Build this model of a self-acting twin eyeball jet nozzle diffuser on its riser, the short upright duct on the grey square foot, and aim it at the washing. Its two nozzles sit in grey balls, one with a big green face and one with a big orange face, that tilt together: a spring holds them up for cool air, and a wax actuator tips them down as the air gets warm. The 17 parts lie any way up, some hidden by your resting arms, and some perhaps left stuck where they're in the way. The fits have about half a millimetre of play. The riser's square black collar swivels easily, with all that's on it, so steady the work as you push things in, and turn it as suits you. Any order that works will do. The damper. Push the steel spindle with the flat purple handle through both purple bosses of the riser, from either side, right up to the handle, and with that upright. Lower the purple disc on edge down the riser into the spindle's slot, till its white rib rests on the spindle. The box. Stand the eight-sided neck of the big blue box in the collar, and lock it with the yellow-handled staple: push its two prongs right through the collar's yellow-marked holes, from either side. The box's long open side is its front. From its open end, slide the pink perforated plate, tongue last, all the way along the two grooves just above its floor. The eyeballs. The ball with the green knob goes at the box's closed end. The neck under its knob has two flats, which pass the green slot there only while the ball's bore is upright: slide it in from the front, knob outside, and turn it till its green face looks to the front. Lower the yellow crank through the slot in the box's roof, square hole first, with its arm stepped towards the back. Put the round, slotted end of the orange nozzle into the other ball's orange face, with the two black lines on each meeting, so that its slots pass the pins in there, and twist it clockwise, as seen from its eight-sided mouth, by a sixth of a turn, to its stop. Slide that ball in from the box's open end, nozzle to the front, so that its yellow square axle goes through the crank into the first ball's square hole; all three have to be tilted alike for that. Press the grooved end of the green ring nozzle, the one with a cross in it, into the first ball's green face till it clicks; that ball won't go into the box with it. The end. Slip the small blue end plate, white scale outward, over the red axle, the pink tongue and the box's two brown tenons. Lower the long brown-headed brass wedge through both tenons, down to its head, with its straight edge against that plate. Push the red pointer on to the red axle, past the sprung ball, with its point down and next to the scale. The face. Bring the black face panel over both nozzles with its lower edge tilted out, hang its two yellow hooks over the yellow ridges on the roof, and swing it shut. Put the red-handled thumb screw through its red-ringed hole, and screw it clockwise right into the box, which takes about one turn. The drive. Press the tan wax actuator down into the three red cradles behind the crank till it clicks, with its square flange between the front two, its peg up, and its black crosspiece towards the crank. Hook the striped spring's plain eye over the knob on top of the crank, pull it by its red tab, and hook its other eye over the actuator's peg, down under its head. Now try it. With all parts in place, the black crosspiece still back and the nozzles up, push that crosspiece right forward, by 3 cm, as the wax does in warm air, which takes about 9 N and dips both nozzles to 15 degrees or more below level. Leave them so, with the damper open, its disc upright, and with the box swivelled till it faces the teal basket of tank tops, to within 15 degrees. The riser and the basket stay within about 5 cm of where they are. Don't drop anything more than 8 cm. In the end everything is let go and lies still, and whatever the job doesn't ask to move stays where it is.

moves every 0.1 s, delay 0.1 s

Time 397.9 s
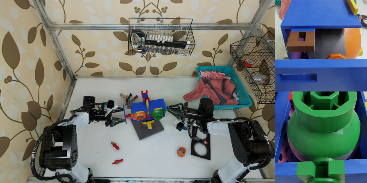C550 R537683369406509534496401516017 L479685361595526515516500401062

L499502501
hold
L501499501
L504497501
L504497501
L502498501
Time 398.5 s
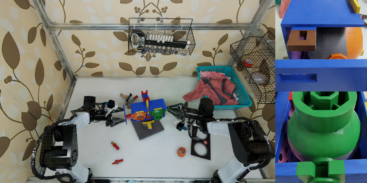C550 R537683369406509534496401516017 L480686362595526515516499401062

L500498500
L500498500
L500498500
L500498500
L500498499
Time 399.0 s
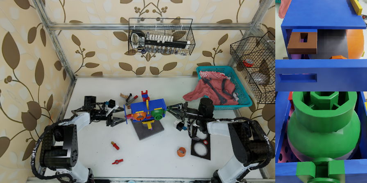C550 R537683369406509534496401516017 L480686362595526515516498401062

L500498499
L500498499
L500498499
L500498499
L500498499
L500498499
hold
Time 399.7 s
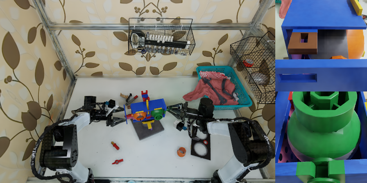C550 R537683369406509534496401516017 L480685362595526515516499401062

hold
hold
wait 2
L504499500
L507498500
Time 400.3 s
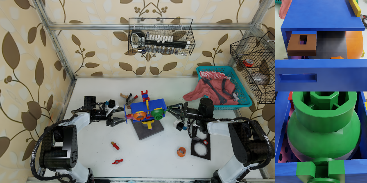C550 R537683369406509534496401516017 L480685362595526515516499401062

L507498500
L506498501
L503498501
L502498501
